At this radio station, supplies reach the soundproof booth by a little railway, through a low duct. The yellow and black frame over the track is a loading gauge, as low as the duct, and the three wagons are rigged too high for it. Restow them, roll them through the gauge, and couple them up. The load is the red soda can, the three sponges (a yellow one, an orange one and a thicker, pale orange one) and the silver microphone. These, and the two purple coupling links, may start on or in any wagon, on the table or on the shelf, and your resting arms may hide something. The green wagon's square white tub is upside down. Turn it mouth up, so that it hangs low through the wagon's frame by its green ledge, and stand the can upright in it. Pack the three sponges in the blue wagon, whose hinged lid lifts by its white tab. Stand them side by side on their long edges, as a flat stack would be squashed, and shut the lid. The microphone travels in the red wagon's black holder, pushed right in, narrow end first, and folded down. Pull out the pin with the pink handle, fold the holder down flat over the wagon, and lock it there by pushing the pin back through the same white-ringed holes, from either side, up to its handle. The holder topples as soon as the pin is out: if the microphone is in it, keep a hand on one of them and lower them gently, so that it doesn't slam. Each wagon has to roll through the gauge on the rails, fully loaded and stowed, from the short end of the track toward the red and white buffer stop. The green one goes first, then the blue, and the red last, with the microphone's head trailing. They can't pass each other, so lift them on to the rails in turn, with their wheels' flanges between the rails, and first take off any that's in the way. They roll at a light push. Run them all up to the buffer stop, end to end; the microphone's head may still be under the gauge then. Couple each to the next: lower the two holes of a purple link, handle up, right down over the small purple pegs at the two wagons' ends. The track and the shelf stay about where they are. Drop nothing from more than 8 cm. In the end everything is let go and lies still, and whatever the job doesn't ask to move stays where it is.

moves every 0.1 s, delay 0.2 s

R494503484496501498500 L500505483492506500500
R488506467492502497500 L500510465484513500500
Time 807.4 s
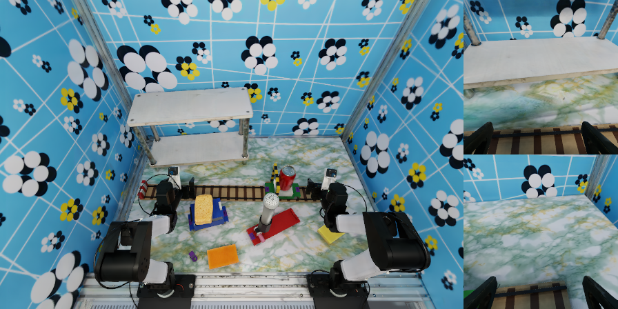C550 R595698378510540591599503487095 L443698377509537592600496492094

R482503455491502495495 L502506451480517499500
R483498452493503495495 L508506445479520499500
R487500450493505493493 L515497441479522499500
R490504446491507492500 L515483439481523499500
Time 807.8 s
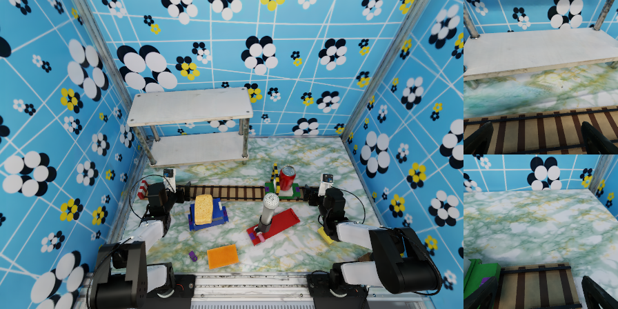C550 R587697367509544589600499491091 L440695366517547587599494484094

R486500444494507492493 L517462442485522500493
R483494442497507492495 L520452443487522501493
R478494441499505494491 L527456444486521503494
R479496442499504495493 L530461446484519503500
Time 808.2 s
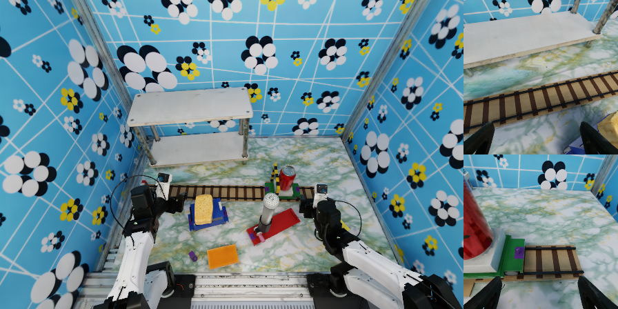C550 R575692352506543590600495495083 L442682352529556577595494469088

R477495445499502494490 L536466450484517504500
R473488449501499495493 L541466455485516505500
R464485451503496494489 L547469460487516507495
R459487454503493492492 L547471465489514508495
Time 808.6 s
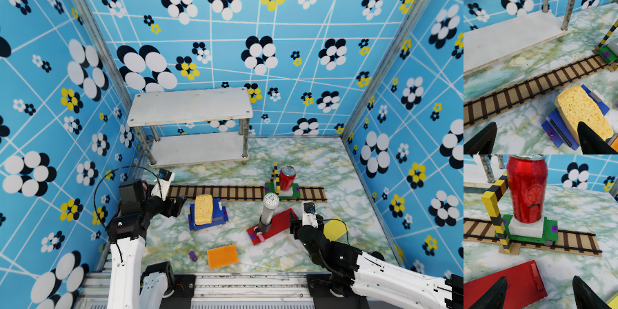C550 R558690332493545589599493511070 L451666340539564566588496452086

R451494455504490491485 L550475470489513508495
R446498456505487492489 L551478475490511508500
R449505465506486493485 L553479479491511509500
R452511472505486494490 L553480482492510509500
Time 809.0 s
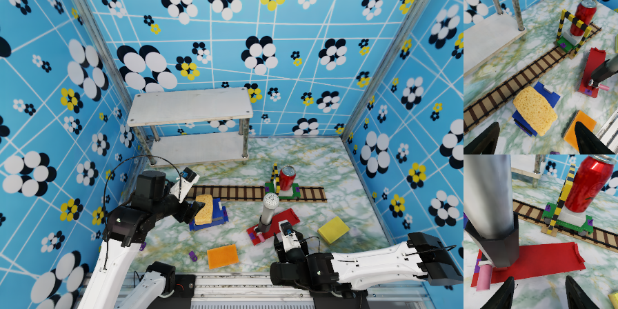C550 R537691313482549585593482531053 L472654330550572549572498430080

R475516490506491493489 L554480486494509509500
R492518503506494492494 L556480488495509508500
R501511506505496493500 L550484491496508507495
R505506505505498494500 L543485493497506506495
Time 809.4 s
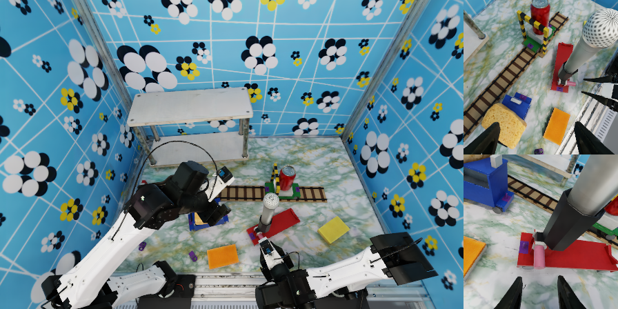C550 R526698306474549583588476542038 L495648324551580532556497417080

R502500504504499496500 L538487495498505506500
R503499504504500496500 L538489495498505506500
R505500504504500496500 L538490498499504504500
R506500504503500495500 L536492501500504503500
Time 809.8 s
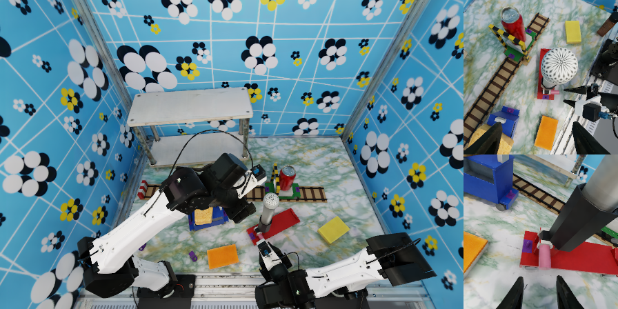C550 R525699307473549583586474544038 L512643323550583525547498412075

R506500504503501496500 L521494501
R505499503503501497500 L507496500
R505499503503501497500 L496497498
R504498502 L495496498
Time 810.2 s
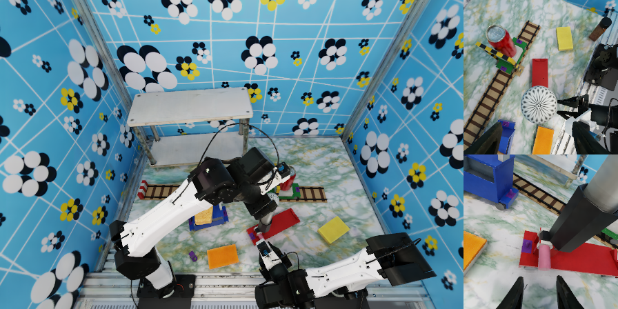C550 R526700307474549583585471544038 L522643324549584522544498410075

R503498502 L496495498
R501499501 L496495499
L497495499
L498497499
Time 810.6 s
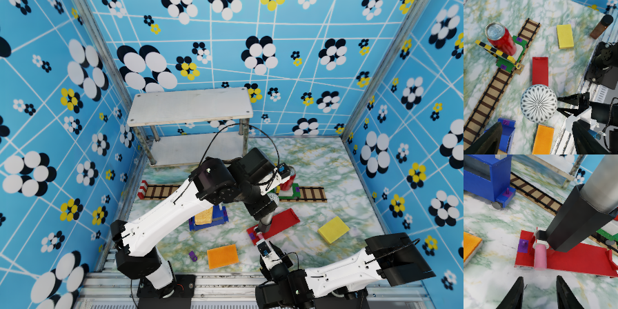C550 R527700307475547584585469543038 L521642324549585522544499410075

L499498499
hold
hold
hold
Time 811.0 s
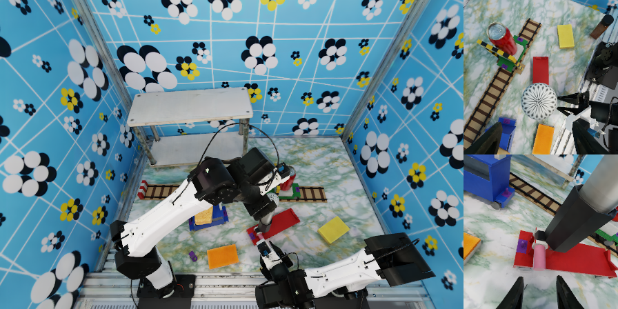C550 R527700308475547585585468542038 L521642324548585523544499410075

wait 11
R490504509499498503500 L509504504501500497500
R480508519499497505500 L518509508502500495500
R486513524499498503500 L521520509501500496500
R491515521498498500500 L520531508499500499500
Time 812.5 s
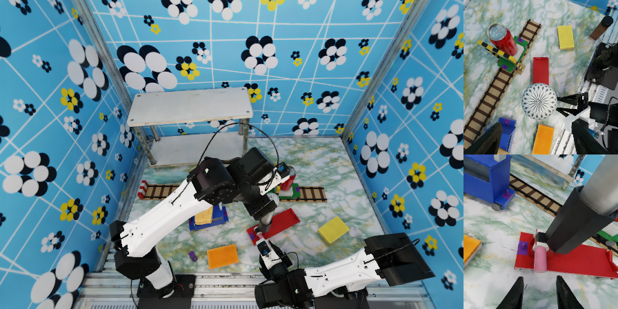C550 R526700311476546585586470541038 L522642324550583524544499410075

R491510509498497500500 L516530507499500501500
R491506502498496500500 L513525505499501501500
R492503498498496501500 L510516504
R494503497497496501500 L508513503
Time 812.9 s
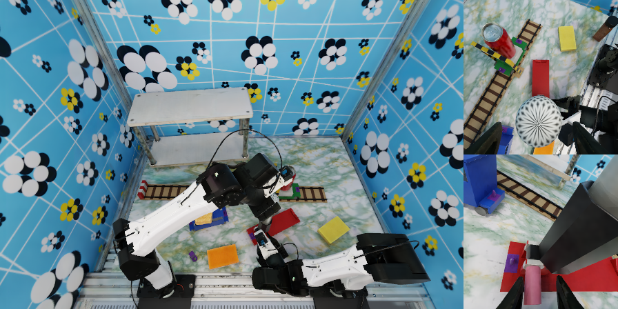C550 R525704316478545586587469539038 L525649326550584523545499410075

R495503497497497501500 L506512502
R496503497497497501500 L505512501
R497503498498497500500 L505513501
R498502498 L504513501
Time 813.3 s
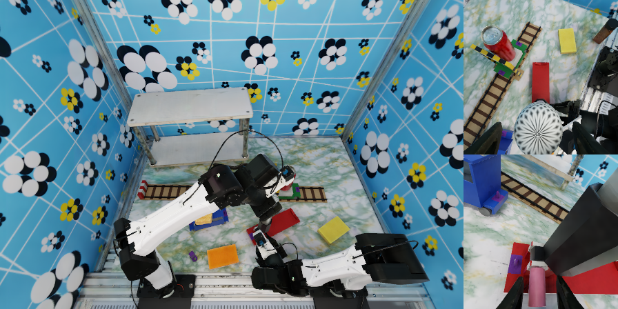C550 R524704316476546585586470541038 L526649326551583524545499410075

L503511500
L503508500
L503506501
L502505501
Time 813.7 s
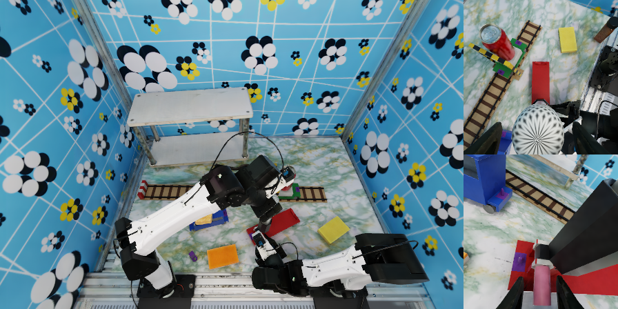C550 R524705316474548584585470543038 L527651326550583524545499410075

L501503500
hold
hold
R500499501500501501473 L499500500500500500470
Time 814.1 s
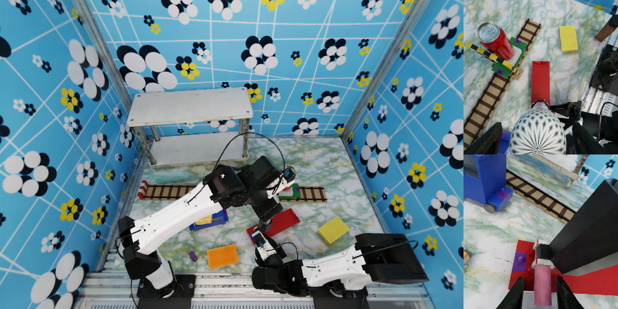C550 R524705316474548584585470543038 L527652327549584523545499410075

R500499501500501501473 L499500500500500500470
R500499501500501500486 L499500500500500500484
R501500500500500500495
R500500500500500500495
